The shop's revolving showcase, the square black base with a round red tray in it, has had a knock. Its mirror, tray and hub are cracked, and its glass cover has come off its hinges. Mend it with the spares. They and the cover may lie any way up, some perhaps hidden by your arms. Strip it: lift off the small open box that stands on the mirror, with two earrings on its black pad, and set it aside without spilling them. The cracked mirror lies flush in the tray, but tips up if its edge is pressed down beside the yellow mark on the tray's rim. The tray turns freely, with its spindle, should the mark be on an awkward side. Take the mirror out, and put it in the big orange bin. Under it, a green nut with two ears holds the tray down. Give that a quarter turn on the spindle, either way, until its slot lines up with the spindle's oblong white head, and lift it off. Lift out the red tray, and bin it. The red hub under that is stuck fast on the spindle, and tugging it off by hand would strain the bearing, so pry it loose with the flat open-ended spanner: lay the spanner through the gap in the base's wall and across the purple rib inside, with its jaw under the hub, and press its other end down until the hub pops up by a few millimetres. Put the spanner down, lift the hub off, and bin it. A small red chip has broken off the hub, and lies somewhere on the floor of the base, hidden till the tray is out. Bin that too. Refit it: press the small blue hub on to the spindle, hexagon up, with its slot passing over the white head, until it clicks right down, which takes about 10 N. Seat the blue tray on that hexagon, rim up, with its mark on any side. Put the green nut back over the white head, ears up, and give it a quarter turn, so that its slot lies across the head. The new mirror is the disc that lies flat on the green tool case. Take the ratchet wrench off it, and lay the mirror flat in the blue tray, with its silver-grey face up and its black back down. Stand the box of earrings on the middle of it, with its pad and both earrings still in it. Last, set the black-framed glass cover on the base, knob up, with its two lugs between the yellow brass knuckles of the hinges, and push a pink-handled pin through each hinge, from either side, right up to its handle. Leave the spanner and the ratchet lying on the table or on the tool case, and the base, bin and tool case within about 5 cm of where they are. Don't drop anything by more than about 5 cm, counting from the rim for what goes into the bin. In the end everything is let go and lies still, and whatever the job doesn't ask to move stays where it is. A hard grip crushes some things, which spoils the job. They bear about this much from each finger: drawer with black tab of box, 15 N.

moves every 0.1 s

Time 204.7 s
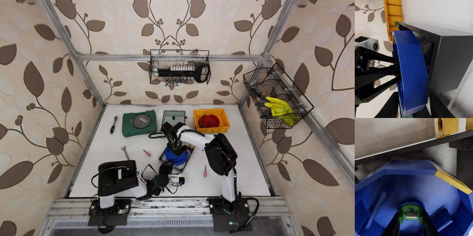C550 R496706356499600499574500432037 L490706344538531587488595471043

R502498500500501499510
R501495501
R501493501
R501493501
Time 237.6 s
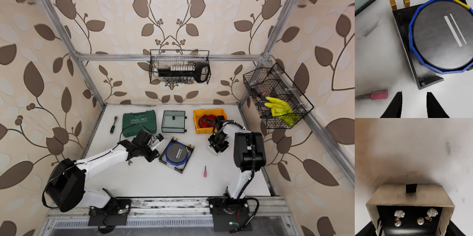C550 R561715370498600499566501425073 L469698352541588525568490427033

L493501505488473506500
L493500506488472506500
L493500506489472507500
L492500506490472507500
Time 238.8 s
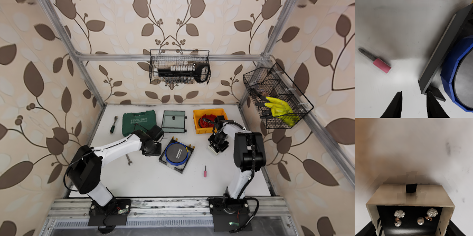C550 R561715370498600499566501425073 L466701353509598516600491497033

L487500504499471512500
L487501504499471513500
L486501504501471513500
L486500504502471514500
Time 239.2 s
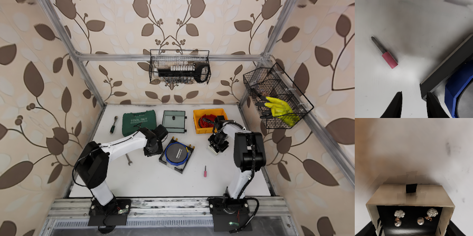C550 R561715370498600499566501425073 L465702354498599514597499523033

L486500504503471514500
L485499504504471515500
L485500504505471515500
L484499503506471516500
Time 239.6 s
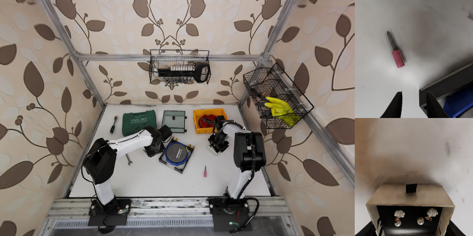C550 R561715370498600499566501425073 L464703355485598513588507548033

L483499503507472516500
L483498503508473517500
L483498502510473517500
L483498502511474518500
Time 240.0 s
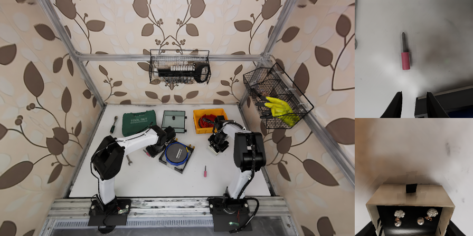C550 R561715370498600500566501425073 L462705356473595513571511569033

L484496501509481515500
L485495501506488512500
L486493501504494509500
L488493502503497508500
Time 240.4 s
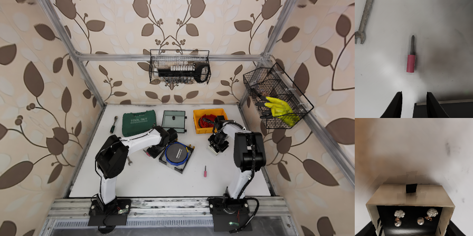C550 R561715370498600500566501425073 L461705356466593513562512578033

L490493502502498508500
L490493502502499508500
L491495501501500507500
L492498499500500506500
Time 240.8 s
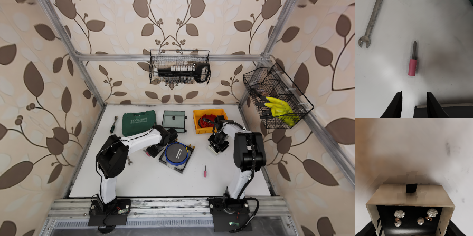C550 R561715370498600500566501425073 L459704357462591514560513579033

L495500499499501504500
L499500499
hold
L502500500
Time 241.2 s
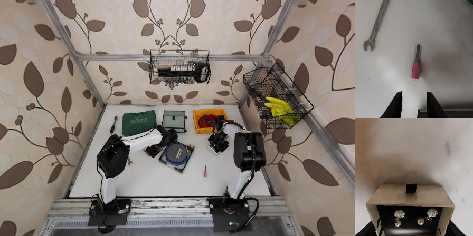C550 R561715370498600500566501425073 L458703356459590514560515579033

hold
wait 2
L496511506502500497500
L492520511503500496500
L489526514504501496500
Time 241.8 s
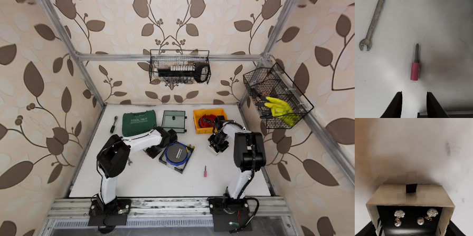C550 R561715370498600500566501425073 L457707357460590514560515579033

L490523517505501495500
L495515516505501495500
L498512510504501497500
L498511504502501499500
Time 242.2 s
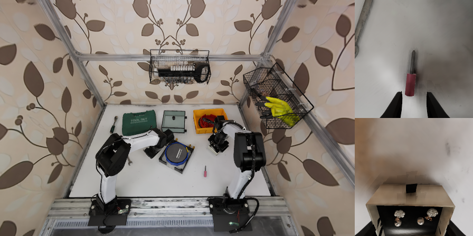C550 R561715370498600500566501425073 L455712360462591516560511579033

L495512500
L494513498499501501500
L495510499
L495511499499500501495
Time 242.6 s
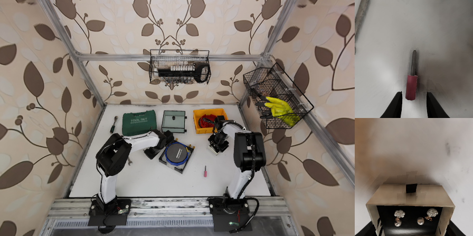C550 R561715370498600500566501425073 L455714359462591516561512578033

L494511498498500501495
L493513497498500502495
L493512497498500502495
L494510498
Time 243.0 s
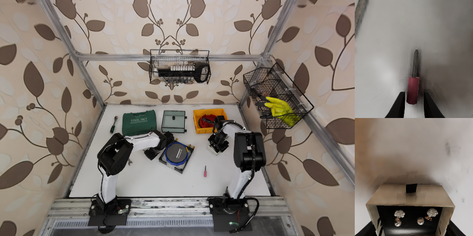C550 R561715370498600500566501425073 L454716358460591515561514578025

L495507499
L495506500
L495505499
L496504500
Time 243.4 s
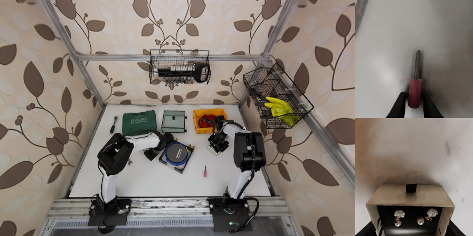C550 R561715370498600500566501425073 L453717358460591514561514578025

L498502501
hold
hold
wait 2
L499501499500500500495
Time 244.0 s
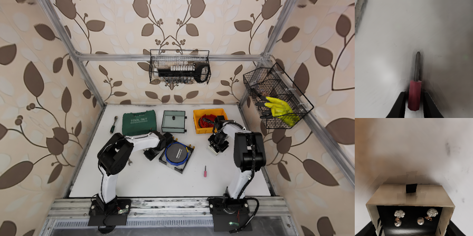C550 R561715370498600500566501425073 L453717358460591515561514578024

L500501499500500500495
L499501499499500500495
L499501498499500500495
L499501497499500500495
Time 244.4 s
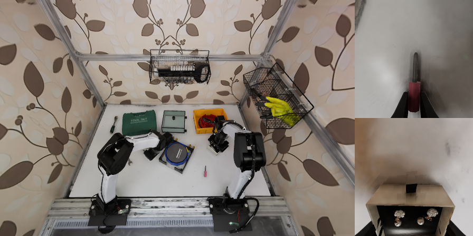C550 R561715370498600500566501425073 L453717359460591515561513578016

L499500497499500500495
L499500497499500500495
L499500497499500500495
L499500497499500500495
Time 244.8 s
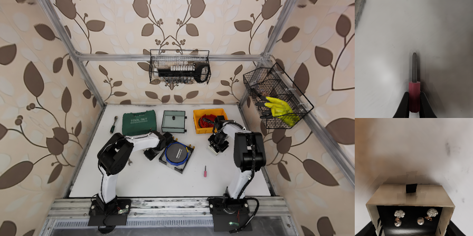C550 R561715370498600500566501425073 L453717359460590516561513578014

L499500497499500500508
L499500497
L500500497
L500500497
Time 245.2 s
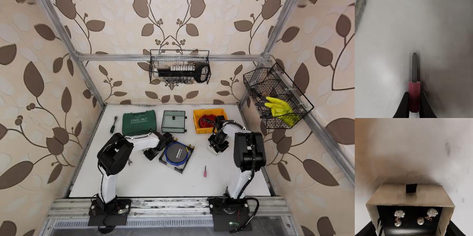C550 R561715370498600500566501425073 L453717359460590516561513578014

L501500498
L500500498
L501500498
L501500498
L501500498
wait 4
L500485499
L499470499
L500464500
R500497500 L504464510499506497500
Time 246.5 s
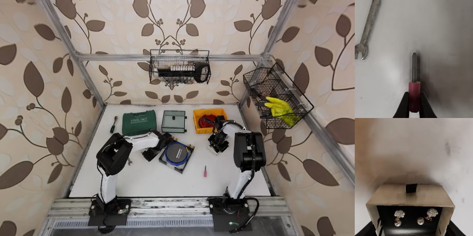C550 R561715370498600499566501425073 L451714355458590508560521577014

R500493500 L505469517497512495500
R500482500 L504477519493518495500
R500471500 L502481519491521495500
R487467502 L504482519492522494500
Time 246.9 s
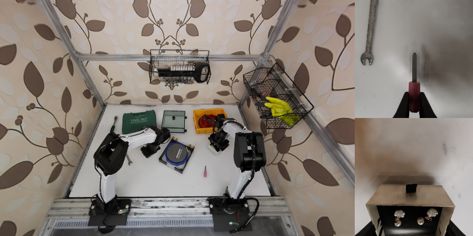C550 R561711371498600499566500425073 L451710356463593502571527565014

R474466502 L505483518494522494500
R468470501 L505485518496519494500
R461474498 L505485518496519494500
R461476496 L506484520497519493500
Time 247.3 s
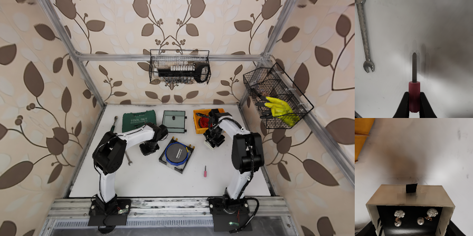C550 R551702373498600501567501426073 L450709357468595496582530549014

R463479496 L506485521498518493500
R462481495 L505486520498518493500
R461484493498503499500 L505486520498518493500
R463488492497502499500 L505487520499517493500
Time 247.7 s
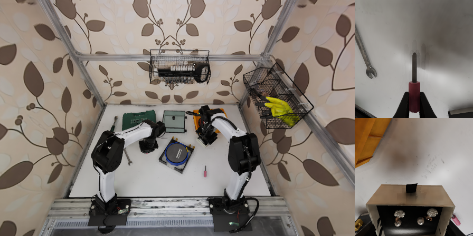C550 R540695373498600502568503426073 L450708358472596493589529535014

R462492490497502499500 L504487521499518493500
R462495488496503498500 L504488520499519493500
R463496487496503498500 L504489520500518493500
R462496486497503498500 L504490521500518493500
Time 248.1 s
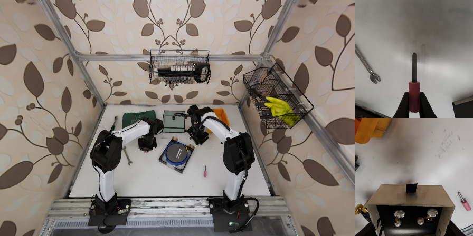C550 R525691370498600502568503427073 L450706359478597489596524516014

R462498484497503498500 L504490521500519492500
R464499484497503498500 L504490522501518492500
R463501482498503498500 L504491521501518492500
R463502480498503498500 L504491521501519492500
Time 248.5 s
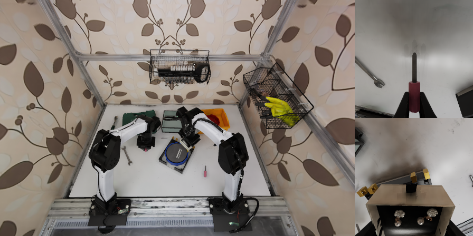C550 R514689366498600501568503427073 L449705360483597486598518502014

R466503480498503498500 L505491521501518492500
R465505478498503498500 L504491522502519492500
R466507477498503498500 L504492521502519492500
R468508477498503498500 L504493521502518492500
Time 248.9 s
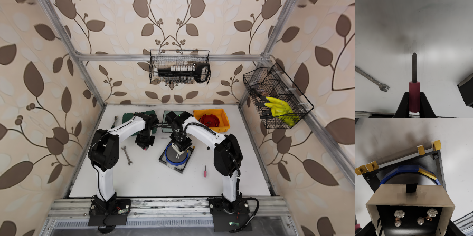C550 R500689359498600501569502427073 L449703362489598483598509483014

R479517485498503498500 L504492522502520491500
R490526493499503498500 L503492523502523489500
R498529499499503498500 L503492523503525488500
R501529499 L503491523503526487500
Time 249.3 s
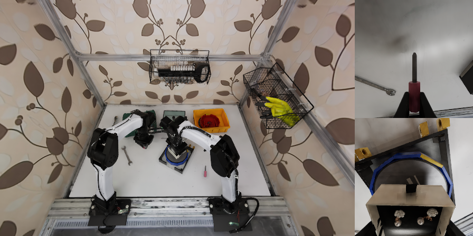C550 R497694355499600500568501426073 L448702364495598480594498465014

R500521501 L504491524504527486500
R500514501 L504491524505528486500
R500510501 L504491524506528485500
R502510499 L504491523506528485500
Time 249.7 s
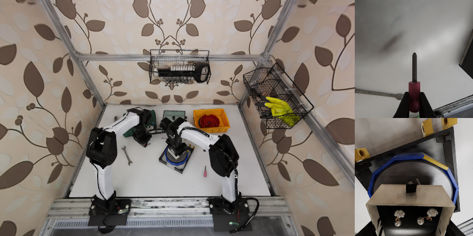C550 R496696356498600500567502426073 L447701366503598478581485444014

R502510499 L504491524507527485500
R503510498 L504491524508527485500
R503509498 L504491523509527485500
R502506498 L505491523510527484500
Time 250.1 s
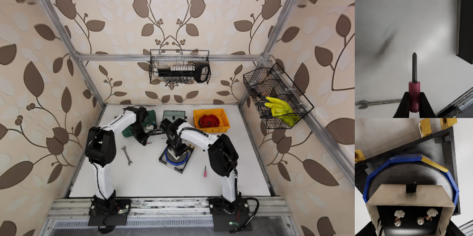C550 R497698356500600500567500426073 L447700368511597477563475427014

R500503500 L505491523511527484500
L505491524512527484500
L504490524513527484500
L504490525514526484500
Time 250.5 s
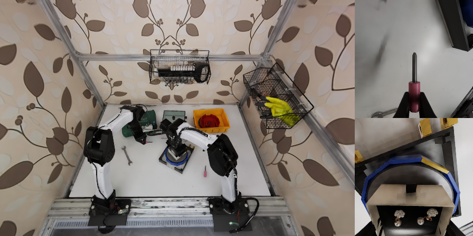C550 R497699356500600500567500426073 L446699370520595478541471413014

L504490524514526484500
L505490524515526484500
L505490524516526484500
L505490524517525484500
